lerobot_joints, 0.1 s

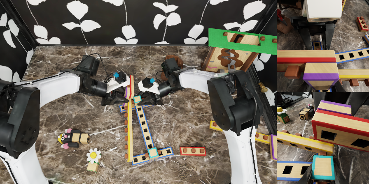R joints 22 134 90 -31 -66 -74, 372 7 52, -23 89 -39, 97 25 0, 31. L joints -15 115 73 -26 53 59, 366 63 86, 1 -83 -56, -100 -5 7, 31. Camera 1 5 712, 53 1 -85, 0 -100 -1
{"right_j1.pos": 21.7, "right_j2.pos": 134.3, "right_j3.pos": 90.4, "right_j4.pos": -30.8, "right_j5.pos": -66.2, "right_j6.pos": -73.8, "right_grip.pos": 34, "left_j1.pos": -15.3, "left_j2.pos": 114.5, "left_j3.pos": 72.7, "left_j4.pos": -26.0, "left_j5.pos": 52.9, "left_j6.pos": 58.8, "left_grip.pos": 34}

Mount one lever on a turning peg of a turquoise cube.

{"right_j1.pos": 22.3, "right_j2.pos": 133.7, "right_j3.pos": 91.5, "right_j4.pos": -30.5, "right_j5.pos": -68.5, "right_j6.pos": -74.4, "right_grip.pos": 0, "left_j1.pos": -16.6, "left_j2.pos": 113.7, "left_j3.pos": 69.4, "left_j4.pos": -23.5, "left_j5.pos": 51.1, "left_j6.pos": 59.4, "left_grip.pos": 0}
